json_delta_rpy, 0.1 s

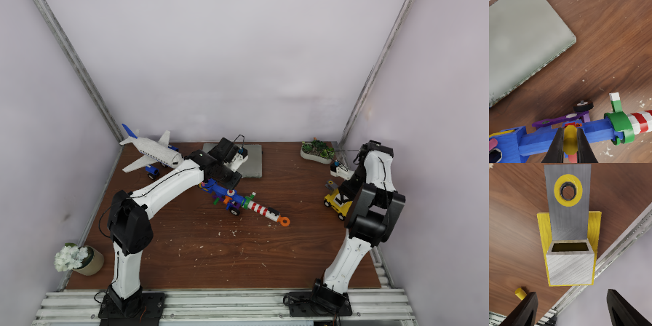R 351 -471 118, 0 0 -100, 58 -82 0, 68. L 393 -22 165, 38 -32 -87, -65 -76 0, 14. Camera -120 -53 896, 63 -1 -78, -1 -100 1

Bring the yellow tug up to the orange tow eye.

{"right": {"position": {"x": -0.8, "y": -0.4, "z": -4.3}, "grip": 0.73}, "left": {"grip": 0.14}}
